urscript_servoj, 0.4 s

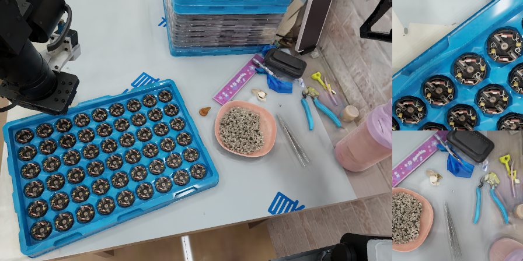R joints -14 77 99 -83 -7 -11, 280 -356 326, 50 0 -87, -1 -100 -1, 95. L joints -26 112 90 -60 -2 -1, 365 136 99, 14 -3 -99, -42 -91 -3, 14. Camera 56 -9 553, 44 -19 -88, -20 -97 11
servoj([-0.2376, 1.3395, 1.7229, -1.4465, -0.1148, -0.1976]) # right
rq_move(0) # right
servoj([-0.4517, 1.9607, 1.5711, -1.0454, -0.0286, -0.0206]) # left
rq_move(216) # left

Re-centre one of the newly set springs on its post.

servoj([-0.4697, 2.1621, 1.7803, -1.1687, 0.0015, 0.2070]) # left
rq_move(217) # left
